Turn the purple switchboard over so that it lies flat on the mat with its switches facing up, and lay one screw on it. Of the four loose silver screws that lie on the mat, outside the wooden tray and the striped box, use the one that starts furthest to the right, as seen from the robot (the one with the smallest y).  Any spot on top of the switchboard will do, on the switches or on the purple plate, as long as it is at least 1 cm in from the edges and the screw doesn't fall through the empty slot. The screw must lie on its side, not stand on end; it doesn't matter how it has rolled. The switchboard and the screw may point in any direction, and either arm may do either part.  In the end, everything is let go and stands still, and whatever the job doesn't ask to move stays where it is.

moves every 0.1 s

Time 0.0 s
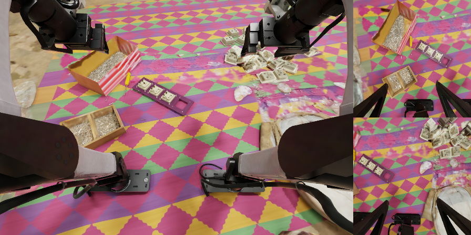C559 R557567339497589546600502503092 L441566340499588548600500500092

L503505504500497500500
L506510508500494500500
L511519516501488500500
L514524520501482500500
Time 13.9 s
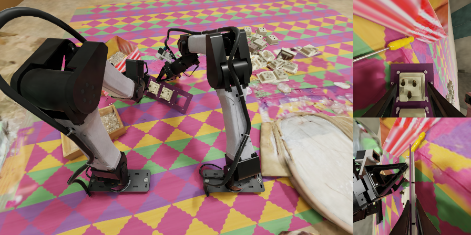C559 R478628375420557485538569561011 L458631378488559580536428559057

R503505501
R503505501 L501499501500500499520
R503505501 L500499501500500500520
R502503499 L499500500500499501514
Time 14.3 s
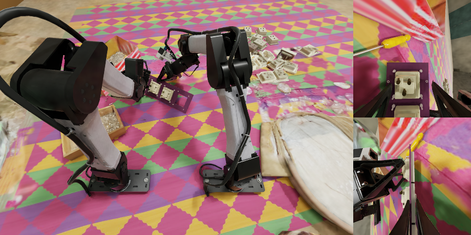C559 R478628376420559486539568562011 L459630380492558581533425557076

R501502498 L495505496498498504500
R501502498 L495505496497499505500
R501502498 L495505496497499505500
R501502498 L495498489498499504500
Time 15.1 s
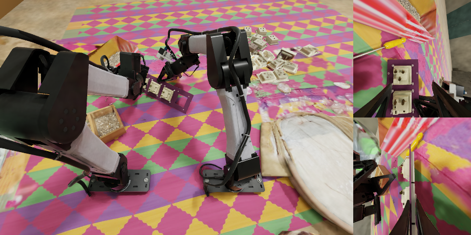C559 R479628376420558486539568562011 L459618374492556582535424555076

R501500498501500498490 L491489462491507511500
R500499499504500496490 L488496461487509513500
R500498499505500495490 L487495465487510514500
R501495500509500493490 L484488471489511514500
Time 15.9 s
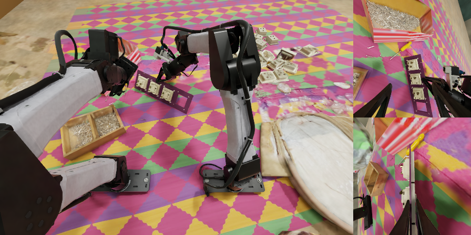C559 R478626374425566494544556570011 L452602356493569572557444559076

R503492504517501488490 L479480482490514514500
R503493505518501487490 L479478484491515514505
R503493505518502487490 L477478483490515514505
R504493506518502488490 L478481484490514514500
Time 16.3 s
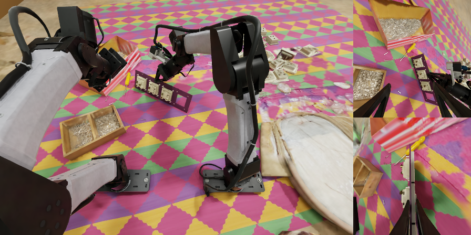C559 R477624372434575506548536580011 L444591348492575565571458557080

R505494507518502488490 L477479485490515514500
R504495506518502488490 L475480484489516514500
R504495506517502488490 L475482486489515513500
R504497506518501488490 L476485488488516513507
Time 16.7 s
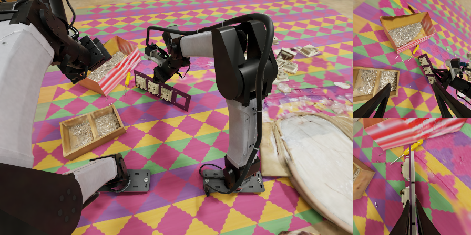C559 R476623371442579519552518584011 L437580342490579561581471551082

R504498506518501488490 L474486487487516513507
R504498505517501488490 L474486488488515512500
R504499504518500488490 L473485489488516513500
R504500503518500488490 L472485488487516513500
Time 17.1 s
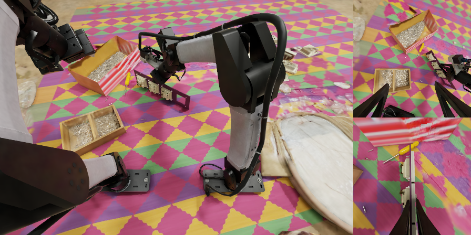C559 R476623371451580535554497584011 L429570337487583555589485543087

R503501502516499488490 L474488490487515511500
R502502501518498487490 L477492492489514510500
R501503500520498486490 L479496493489513508500
R501505497521498485490 L485503496491509505500
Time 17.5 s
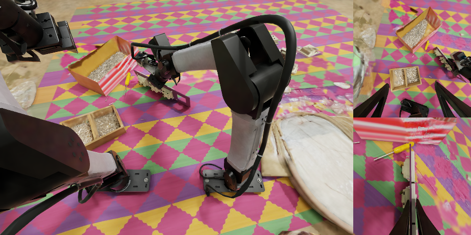C559 R476623371460577550554475581011 L423563334484585551594498534087

R500500500500500500490 L500500500500500500500
R500500500500500500490 L500500500500500500500
R494497500496498505490 L499502499
R491499498498497505490 L498506499497500499500
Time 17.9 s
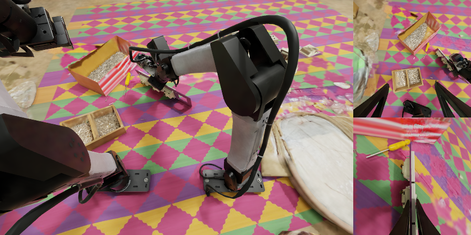C559 R477623372465576555554469578011 L422560333482583553594499533087

R492499498497497505490 L498510500496500498500
R492499498497496505490 L498510500496500498500
R491499498497496504490 L498510501496500498500
R492499498497496504490 L498509501496500498500
R491497498499495503490 L499509501496500498500
R491496497501494502490 L499509501496500498500
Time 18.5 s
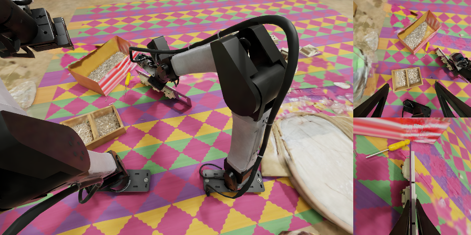C559 R477623372465576555554469578011 L422561333483584552594499533087

R491495497505493499490 L499506501
R490495496508491497490 L499504500
R490496494513492494490 L499502500
R491497493516494491490
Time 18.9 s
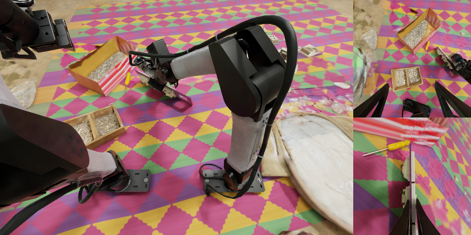C559 R477624372467573560550460576011 L422562334484585551594498533087

R491499491517495490490
R492500491518496489490
R493501492517497489490
R493502493517498489490
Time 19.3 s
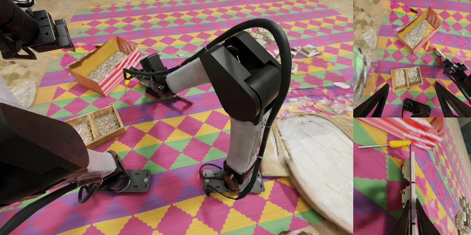C559 R475626370473564572543440568011 L422562334484585550594498533087

R494501495514498491490
R494501497512498493490
R495499498507498496490
R496498498504498497490
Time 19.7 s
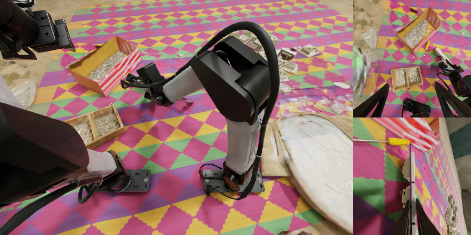C559 R475627369478557579538430561011 L422562334484585550594498533087

R495497498502497499490
R495497498501497499490
R495497498501497499514
R495497498501497500506
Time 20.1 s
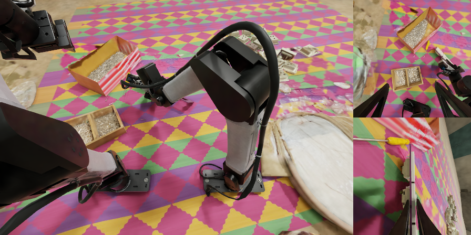C559 R475627369478556580538430560016 L422562334484585550594498533087

R495497498
R495497498
R495497499
R495497499
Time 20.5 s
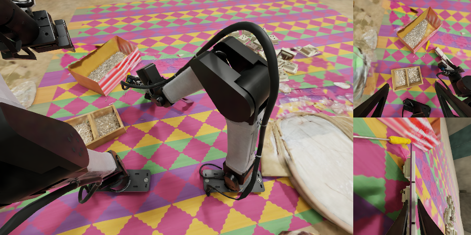C559 R475627369478557580536429560016 L422562334484585550594499533087

R495497499
R494499498500499502505
R494501497500499502505
R493505494500499501517
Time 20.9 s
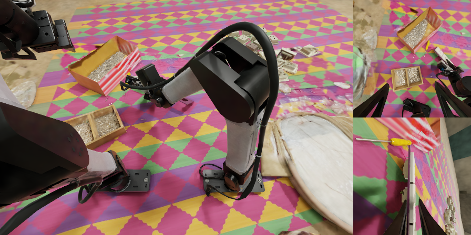C559 R474627368477556580536429560025 L422562334484585550594499533087

R493509492500500501515
R495508493500500501507
R497507495500501501514
R498504497501502502514
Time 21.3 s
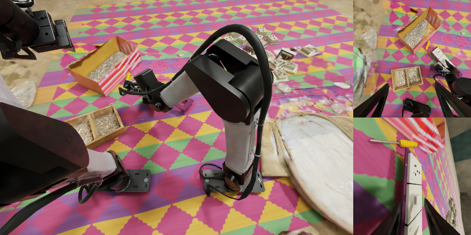C559 R472630365475557579534429562046 L422562334484585550594499533087

R498504497501503502506
R498504497500503501500
R499503498500503501506
R499502498501503501507
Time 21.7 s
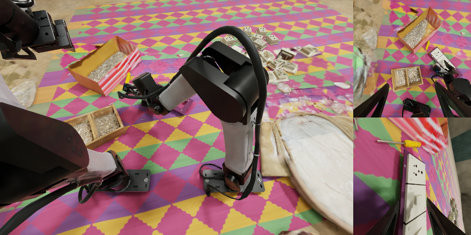C559 R470632364475557578534429562053 L422562334484585550594499533087

R500501500501503502500
R501500501501503501500
R502500501500503501500
hold
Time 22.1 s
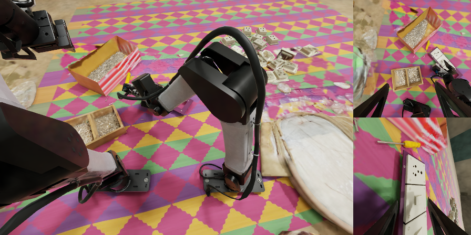C559 R470632363475556579534429561055 L422562334484585550594499533087

hold
hold
hold
hold
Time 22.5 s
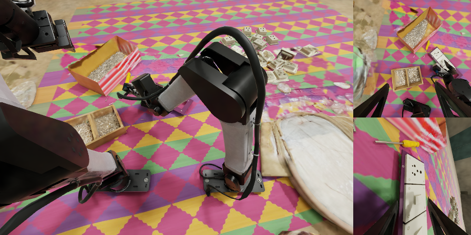C559 R470632364476556579536429561055 L422562334484585550594499533087

hold
hold
hold
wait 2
R498497496
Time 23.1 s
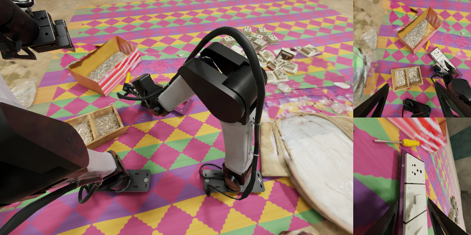C559 R471632363477556579536429561055 L422562334484585550594499533087

R497495491
R497487483
R498478478500500501500
R500463480496499501500
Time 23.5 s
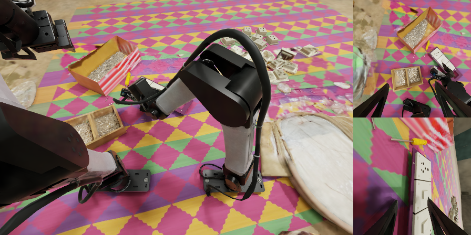C559 R470633356479561576531430565055 L422562334484585550594499533087

R499451486493499501500
R495445491489498503500
R486441493486497505500
R483447488483495506500
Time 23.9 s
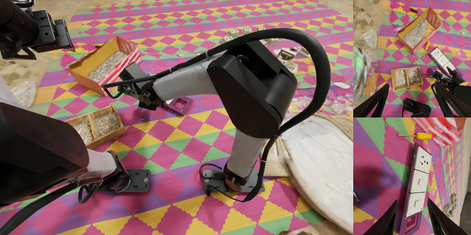C559 R474624351486574566524438575055 L422562334484585550594499533087

R482453485482495506500
R481465479481495506491
R479473476480495506491
R479491475478495504488
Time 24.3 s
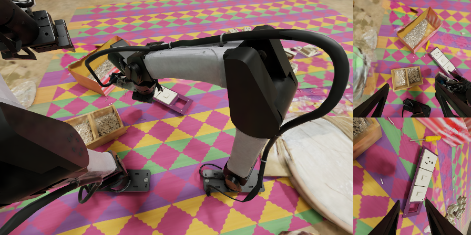C559 R471614344488588545520458588045 L422562334484585550594499533087

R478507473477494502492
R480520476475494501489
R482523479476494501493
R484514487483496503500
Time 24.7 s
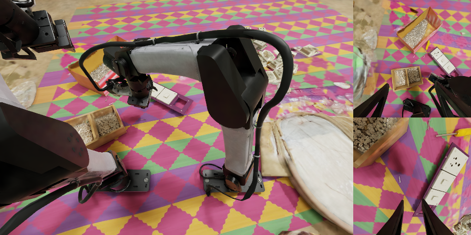C559 R468621336492597522514480597033 L422562334484585550594499533087

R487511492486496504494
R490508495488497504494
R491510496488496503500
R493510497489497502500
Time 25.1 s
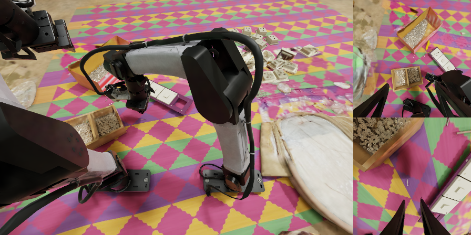C559 R466626333493599510512491599027 L422562334484585550594499533087

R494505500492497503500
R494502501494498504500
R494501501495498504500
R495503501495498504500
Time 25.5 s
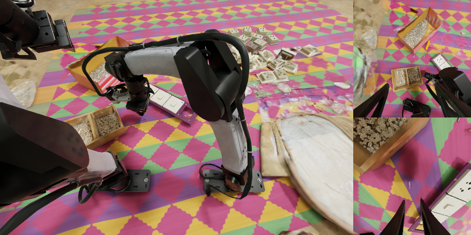C559 R466629333494600505511496599027 L422562334484585550594499533087

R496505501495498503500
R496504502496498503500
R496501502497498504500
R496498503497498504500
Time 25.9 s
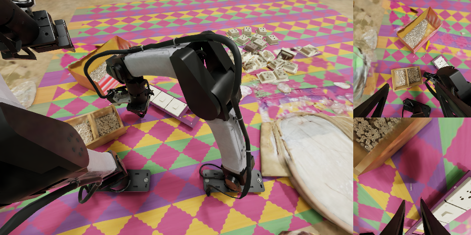C559 R466631332495600502510498599027 L422562334484585550594499533087

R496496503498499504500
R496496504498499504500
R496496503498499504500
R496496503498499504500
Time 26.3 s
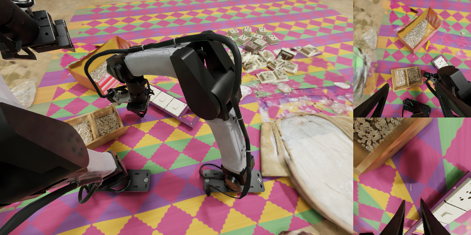C559 R466631333494600501510499600027 L422562334484585550594499533087

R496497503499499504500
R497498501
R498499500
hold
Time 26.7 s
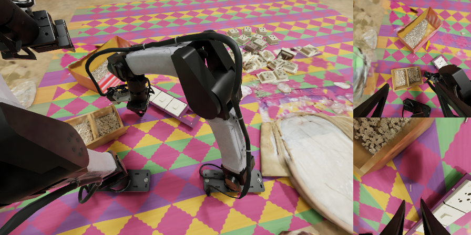C559 R465631333491600500509501600027 L422562334484585550594499533087

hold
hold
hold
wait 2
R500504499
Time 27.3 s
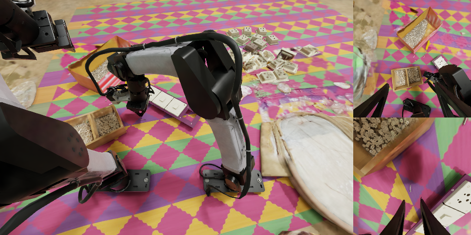C559 R464631333490600500509500600027 L422562334484585550594499533087

R499509499500501499500
R499517498499502499493
R499522496499502498493
R500525494498502497500
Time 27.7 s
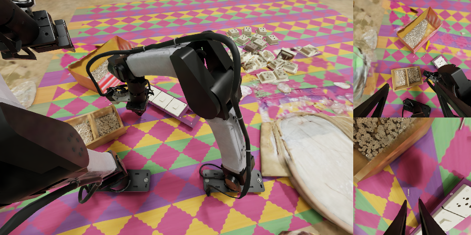C559 R463633334488599502509499600020 L422562334484585550594499533087

R502523494497502496500
R503520495498502497500
R502518495498501497500
R503518495498501497500
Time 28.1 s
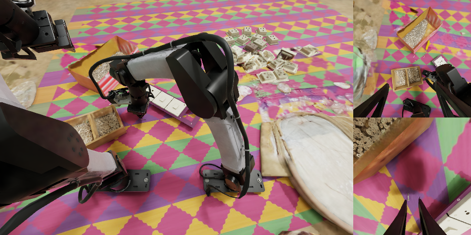C559 R463637334489599502510499599020 L422562334484585550594499533087

R502518495498501497500
R503517495498501497500
R503517495498501497500
R503517495498501497500
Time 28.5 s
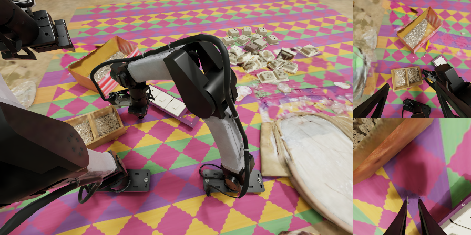C559 R463639334488599502510499599020 L422562334484585550594499533087

R503515494498501497500
R503512494498501497500
R503510495498501497500
R503510495498501497500
R502510495498501497500
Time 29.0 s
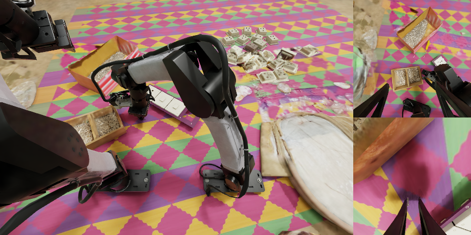C559 R463640334489599501510500599020 L422562334484585550594499533087

R502510495498501497500
R502508496499501498479
R502507496499501498479
R503507498
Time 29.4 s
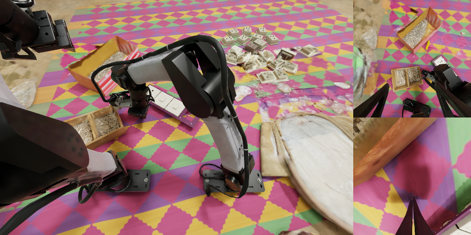C559 R463641333488599500511501599000 L422562334484585550594499533087

R504507499
R504507499
R504506499
R504506499
R503506499
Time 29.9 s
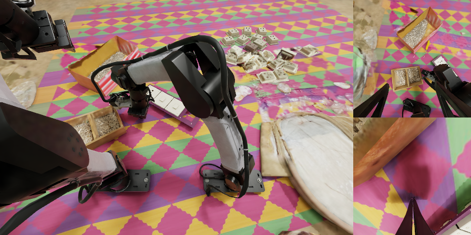C559 R463641333489599500512501599000 L422562334484585550594499533087

R503506499
R503506499
R503506499
R503506499
R503506499
R503506499
R504506499
R503506499
R503506499
R503506499
R503506499
R503503499499500498514
R504501499499500498505
R505496499499500495508
